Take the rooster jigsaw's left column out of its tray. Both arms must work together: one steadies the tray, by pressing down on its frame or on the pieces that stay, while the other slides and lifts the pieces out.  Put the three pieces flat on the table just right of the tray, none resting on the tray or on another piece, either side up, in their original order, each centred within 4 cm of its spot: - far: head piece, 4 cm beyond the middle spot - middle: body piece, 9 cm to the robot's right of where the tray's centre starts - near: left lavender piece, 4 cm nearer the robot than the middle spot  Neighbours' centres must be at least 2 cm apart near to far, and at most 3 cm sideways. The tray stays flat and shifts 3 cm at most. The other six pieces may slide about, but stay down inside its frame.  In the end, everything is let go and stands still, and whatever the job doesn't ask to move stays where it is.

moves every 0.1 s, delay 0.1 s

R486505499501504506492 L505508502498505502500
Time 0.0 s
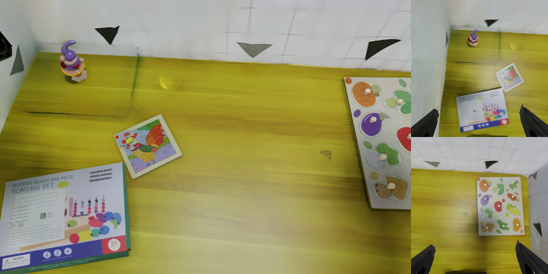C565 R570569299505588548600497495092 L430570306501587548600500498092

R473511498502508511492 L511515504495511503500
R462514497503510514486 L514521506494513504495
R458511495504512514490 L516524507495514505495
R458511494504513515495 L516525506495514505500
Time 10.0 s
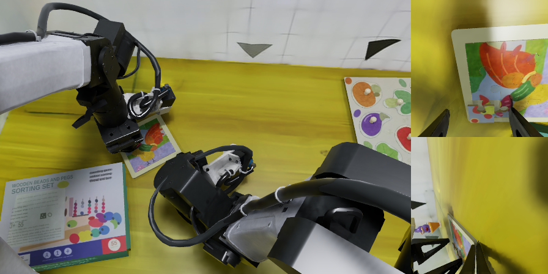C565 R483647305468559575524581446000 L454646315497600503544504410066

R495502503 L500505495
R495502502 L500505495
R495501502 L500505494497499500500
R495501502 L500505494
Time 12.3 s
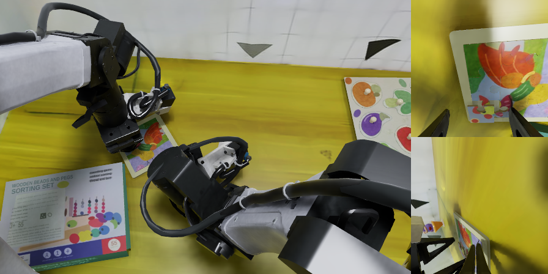C565 R481645307468559574524581446000 L454646316497600503544504410066

R499497501 L500505495
R499496502 L500505495
R499496502 L500505495
R499496502 L500505495
R499496501 L500505495
R499496501 L500505495
R499496501 L500505495
R499496501 L500505495
R499496501 L500505495
R499496501 L500505495
R499496501 L500505495
R500500501 L500505495
R500503500500500500500 L500505495
R501505500 L500505495
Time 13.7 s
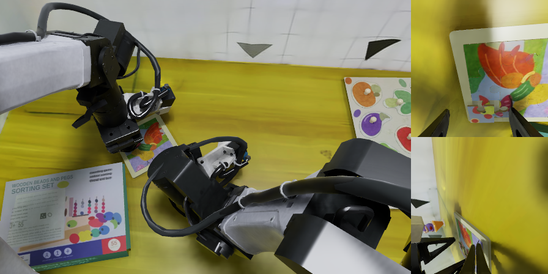C565 R480644308467558574523581446000 L454646316497600503544504410066

R503508498 L500505495
R503509498499500498500 L500505495
R504510497 L500505495
R504509496 L500505495
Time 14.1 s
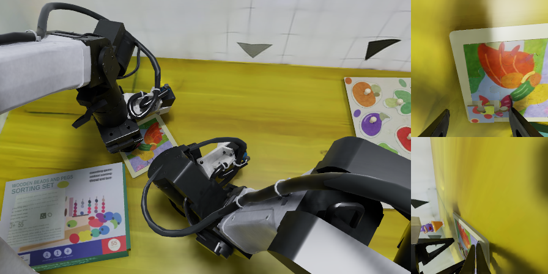C565 R480646308467559574523581446000 L454646316497600503544504410066

R504507497 L500505495
R504506497 L500505495
R504506496 L500505495
R504506496 L501505495
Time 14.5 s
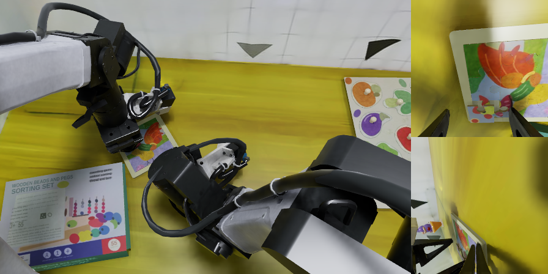C565 R480646308467559574523581446000 L454646316497600503544504410066

R504506497 L500505495
R504506496 L500505495
R504506496 L500505495
R504506496 L500505495
R504506496 L500505495
R504506497 L500505495
R504506497 L500505495
R504506497 L500505495
R504506496 L501496498501500499500
R504506496 L502486502504499498500
R504506496 L500489499500496498500
R504505497 L498491496497493498500
R504505496 L498494499498494498500
R504505497 L500497504500495498500
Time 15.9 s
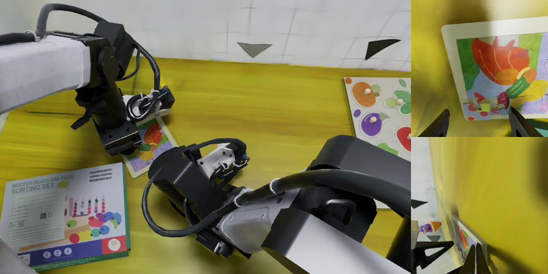C565 R480646308467559574523581446000 L454646313496600499545501411066

R504505497 L502499507502496498500
R504505497 L502501505501496498500
R504505497 L501503503500496498500
R504505497 L501505502500496498500
R504505497 L501505502500496498500
R504505497 L501504502500496498500
R504505497 L501504502500496498500
